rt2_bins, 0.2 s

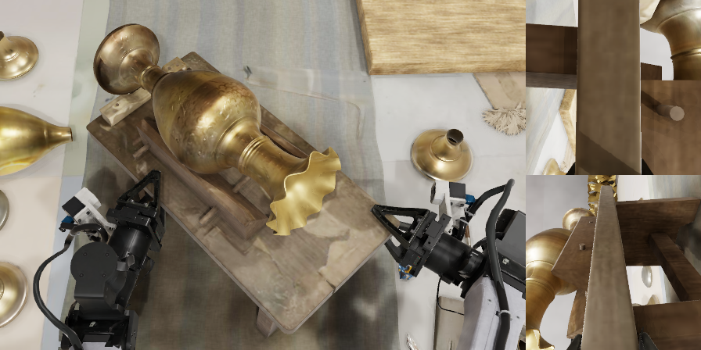R 304 -197 244, 60 80 -10, -7 -7 -99, 31. L 366 137 230, 96 -28 -3, 5 3 100, 31. Camera 4 -3 970, 45 -3 -89, -1 -100 3

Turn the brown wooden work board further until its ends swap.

0 117 132 129 128 127 124 255 134 128 128 128 129 118 255
